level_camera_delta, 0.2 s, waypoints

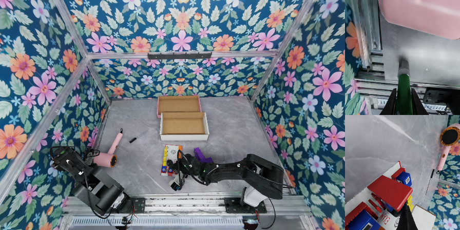R -16 858 288, -73 61 30, -57 -79 22, 0. L -434 810 225, -2 100 -1, 100 2 9, 20. Camera 910, -1 79 61, 100 2 0

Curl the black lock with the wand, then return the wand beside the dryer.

L502510503501501497480
